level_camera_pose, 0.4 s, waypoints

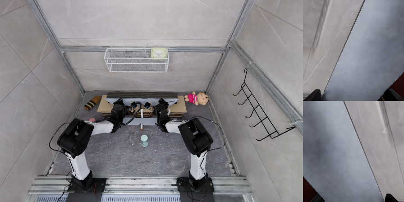R 65 743 615, -1 25 97, 40 -89 23, 71. L -202 743 617, 1 25 97, 40 89 -23, 72. Camera 888, 0 76 65, 100 0 0
R516686404499525597540411523071 L449686404501525597540589477072

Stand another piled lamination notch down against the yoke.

R517686405500517599544412515069 L450686405501517598543589484069
